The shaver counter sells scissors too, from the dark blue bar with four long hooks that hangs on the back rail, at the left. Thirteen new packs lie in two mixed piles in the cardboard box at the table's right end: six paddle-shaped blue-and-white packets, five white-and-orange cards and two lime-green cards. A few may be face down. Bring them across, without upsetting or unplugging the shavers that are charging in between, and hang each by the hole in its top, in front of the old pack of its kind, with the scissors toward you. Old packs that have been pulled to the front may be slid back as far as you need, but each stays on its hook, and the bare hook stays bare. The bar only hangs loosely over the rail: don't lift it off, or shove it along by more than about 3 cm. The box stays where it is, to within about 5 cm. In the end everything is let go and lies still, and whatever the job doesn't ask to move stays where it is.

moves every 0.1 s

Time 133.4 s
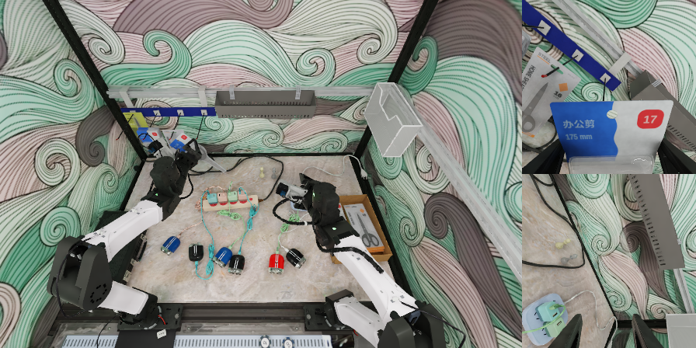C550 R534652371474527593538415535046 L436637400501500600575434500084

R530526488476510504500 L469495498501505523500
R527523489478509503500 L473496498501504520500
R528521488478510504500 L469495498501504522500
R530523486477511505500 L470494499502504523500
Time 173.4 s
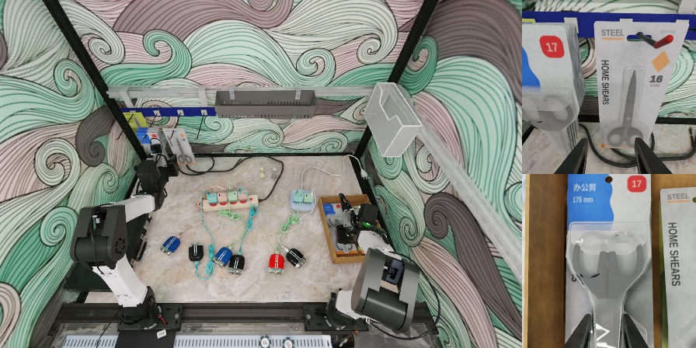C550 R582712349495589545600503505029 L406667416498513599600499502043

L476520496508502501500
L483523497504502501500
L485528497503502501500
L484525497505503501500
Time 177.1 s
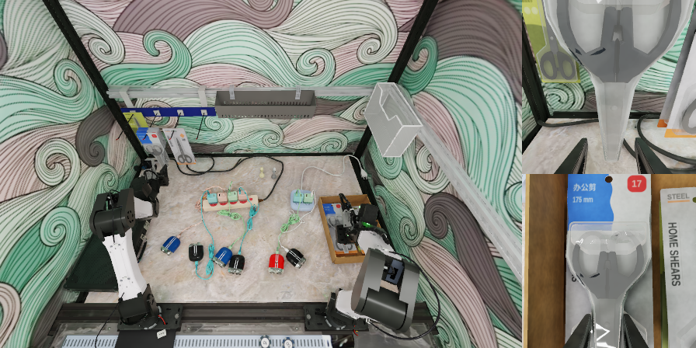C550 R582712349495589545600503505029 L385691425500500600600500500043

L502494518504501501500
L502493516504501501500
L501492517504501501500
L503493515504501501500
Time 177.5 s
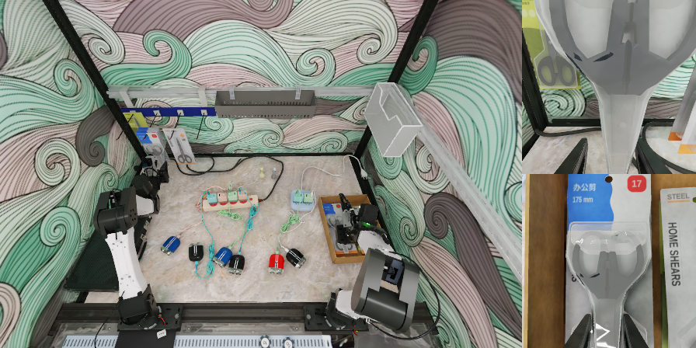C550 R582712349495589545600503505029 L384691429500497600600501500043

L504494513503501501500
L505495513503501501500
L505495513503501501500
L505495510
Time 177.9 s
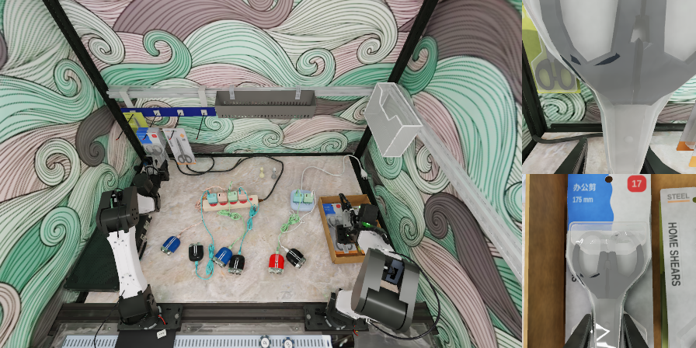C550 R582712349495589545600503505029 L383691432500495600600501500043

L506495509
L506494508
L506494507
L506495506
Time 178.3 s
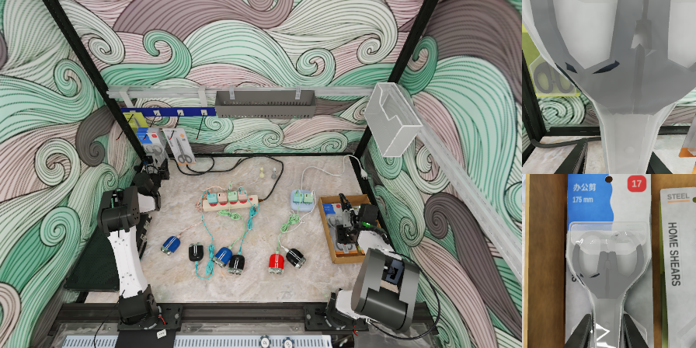C550 R582712349495589545600503505029 L384690433501493600600501499043

L506497505
L505497505
L505497505
L505498504
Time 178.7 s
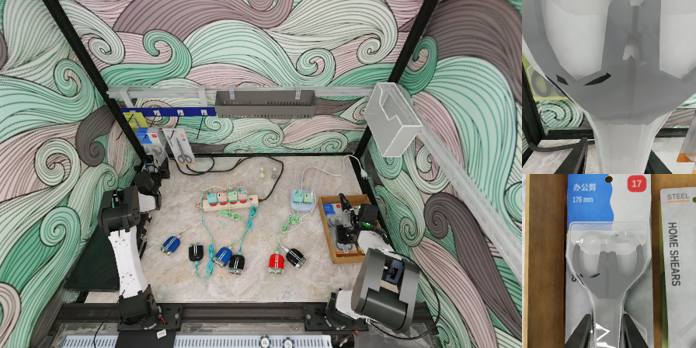C550 R582712349495589545600503505029 L385689434501492600600502499043

L503501502
L500503501
L499503500
L498502500
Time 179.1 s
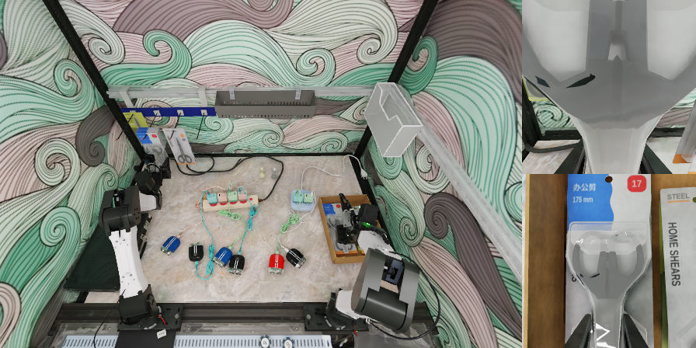C550 R582712349495589545600503505029 L386689435502493600600502498043

hold
hold
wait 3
L499499500501500500495
L499499500501500500495
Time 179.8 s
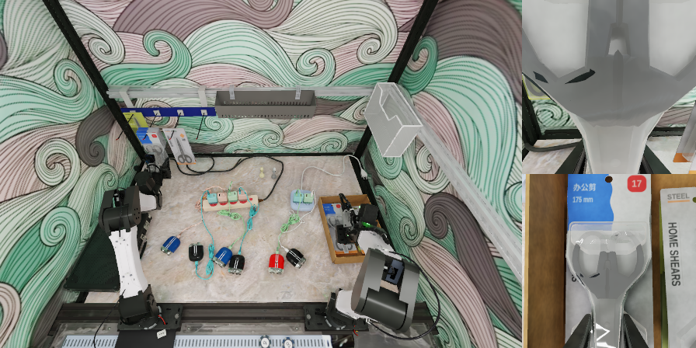C550 R582712349495589545600503505029 L386690435502494600600502498041

L500499500501500500490
L500498500501500500490
L500497500501500500490
L500497499501500500490
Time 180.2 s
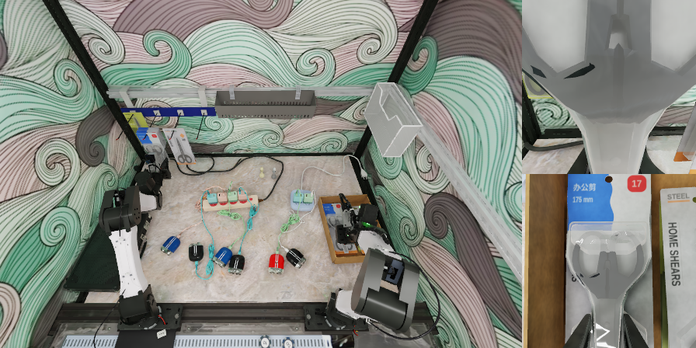C550 R582712349495589545600503505029 L386690435502494600600502498027

L500497499501500500490
L500497500501500500490
L500497500501500500495
L500497500501500500495
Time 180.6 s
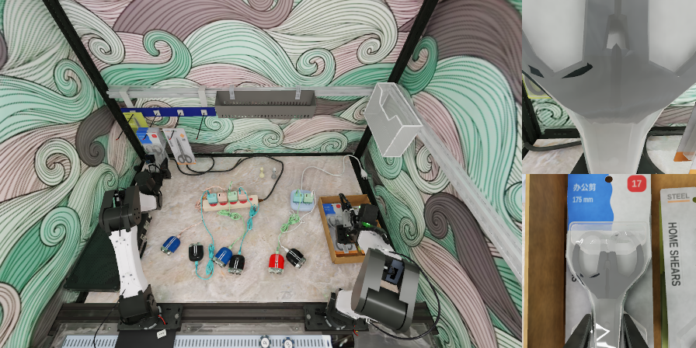C550 R582712349495589545600503505029 L386690435502494600600502498025

L500497500501500500495
L500497500501500500505
L500498500
L500497500
L500497500
L500497499
L500498500
L500498500
L500498500
L500498500
L500498500
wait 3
L500498500
L500498500
L500497500
L500496500
L500496500
L500497500
L500496500
L500496500
L500496500
L500496500
L500497500
L500497500
L500497500
L500497500
L500497500
L500497500
L500497500
L500497500
L500496500
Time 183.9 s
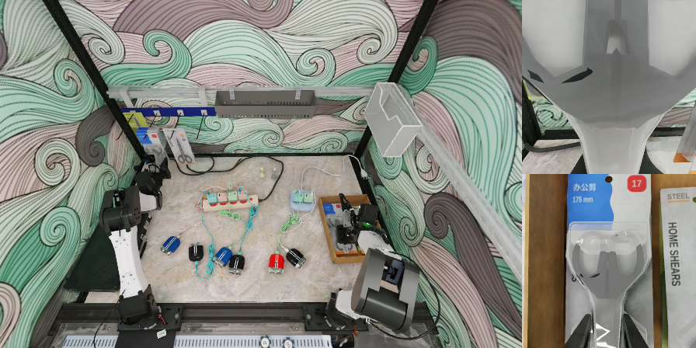C550 R582712349495589545600503505029 L386690435502493600600502498025

L500495500
L500495500501500501500
L500494500
L500493500
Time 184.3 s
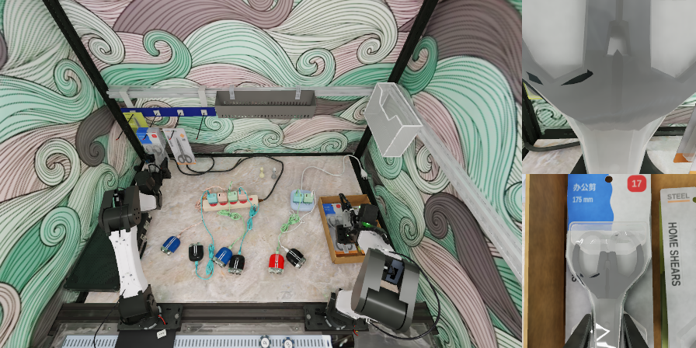C550 R582712349495589545600503505029 L386690435502494600600501498025

L501493500
L500493500
L500493500
L500493499
L500493499
L500494499
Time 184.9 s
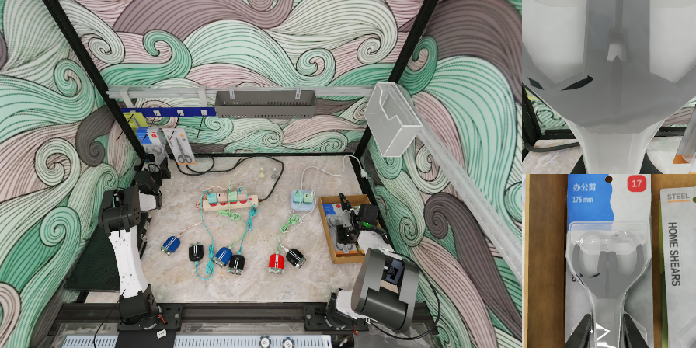C550 R582712349495589545600503505029 L386689435502494600600502498025

L500495499
L500497500
L500497500
L500497500
L500497500
L500497500
L500497500
L500497500
L500497500
L500497500
L500498500
L500498500
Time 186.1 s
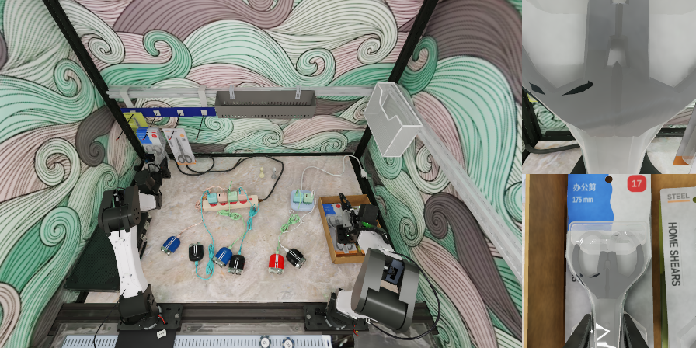C550 R582712349495589545600503505029 L386689435502494600600502498025

L500498500502500500519
L500498500501500500519
L500501500500500499513
L500512501496500498500
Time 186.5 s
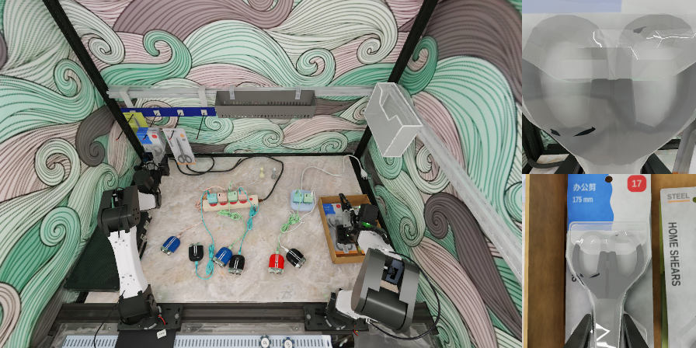C550 R582712349495589545600503505029 L386683435502486599600504498043

L500520501494500498500
L500521502493500498500
L500520501493501498500
L500519501494501498500
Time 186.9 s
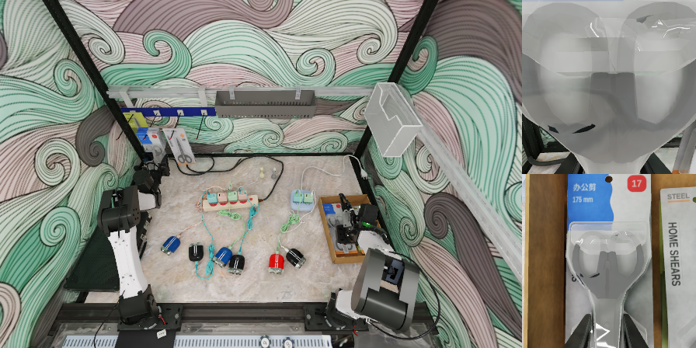C550 R582712349495589545600503505029 L386684435502489599600503498043

L500516501496500499500
L500512501497500499500
L500511500
L499510500
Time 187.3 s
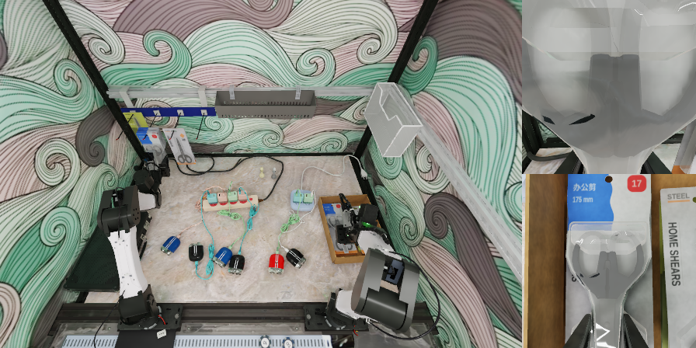C550 R582712349495589545600503505029 L386686435502491600600503498043

L500508500
L500506500
L500502500
hold
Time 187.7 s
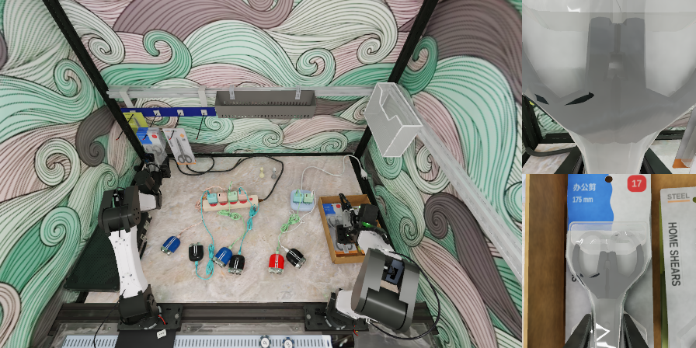C550 R582712349495589545600503505029 L386688435502492600600502498043

hold
hold
R500495500 L500499494500500500540
R500489500 L500499488500500500540
R499476501 L500499473500500500535
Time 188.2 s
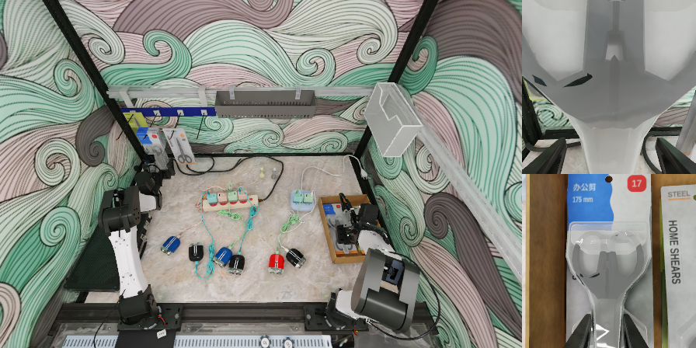C550 R582712348494590543600504505029 L386691433502495600600502498085

R499464502502499499500 L501492460502500500514
R500462505504499499500 L499479462505500501508
R499457509507497497500 L502460463509500500500
R497456509508495496500 L506453463511500499500
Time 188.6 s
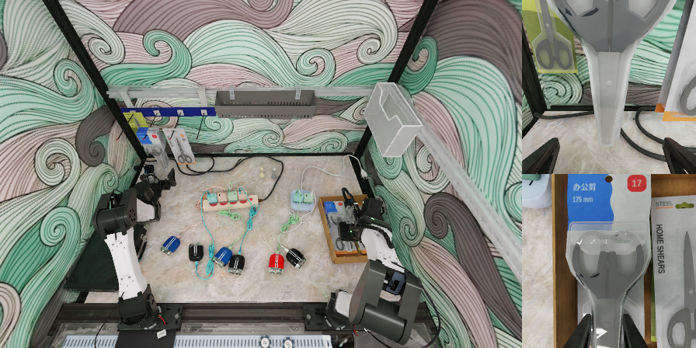C550 R582703347495590543600503505029 L387695421501500600600499499095

R495455509508494495500 L511456459510500498500
R493454512511492493500 L517457463509500494500
R492457512512490492500 L524456467508500491500
R491459512513489491500 L529455470507500488500
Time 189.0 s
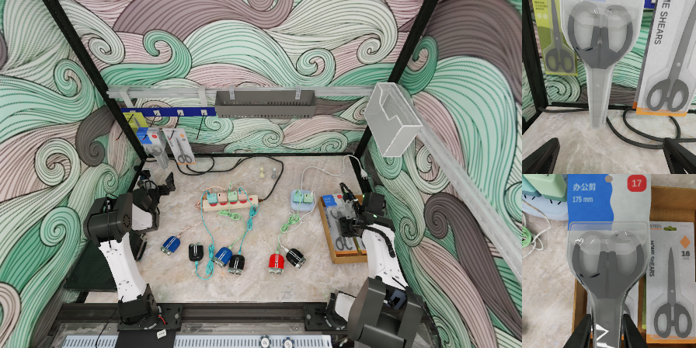C550 R580693348497588547599498511029 L390690411501498600600493499095

R491459513514488490500 L534454473507500486500
R491457515515488489500 L533457474506499484500
R492456516515488489500 L531462475504498483500
R494463516514490491500 L521472480503497487500
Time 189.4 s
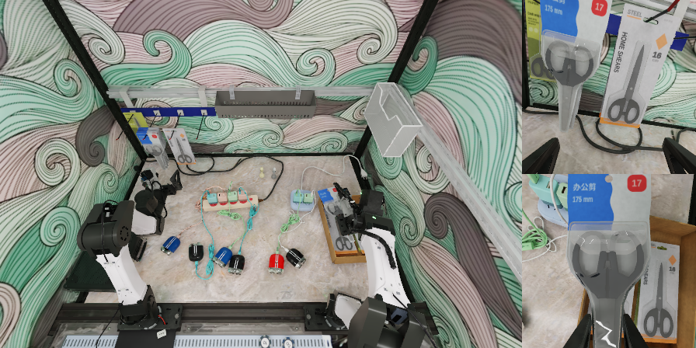C550 R576684349498584554597488522029 L404677403503493600597478496095

R494463516514491491500 L521476480501497486500
R493463515514490491500 L522479479500497485500
R491457516516489490500 L528476475499499483500
R493460516516491492500 L522477480500499487500
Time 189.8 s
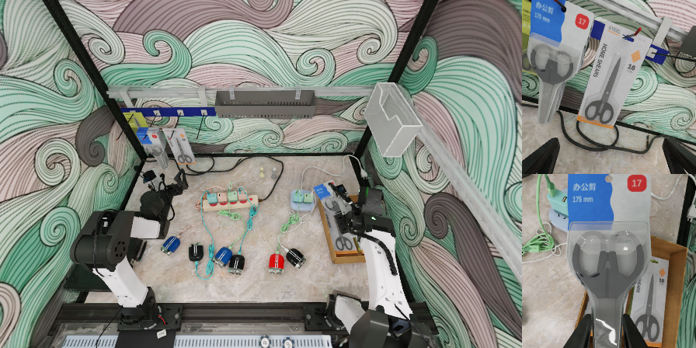C550 R574678350499581559593480530029 L413670397502493600593464495095

R491462516516491492500 L520479480500499487500
R489464517516490492500 L521483478498499486500
R486460519517488491500 L528483474497500484500
R489461519517490492500 L522483479498500487500
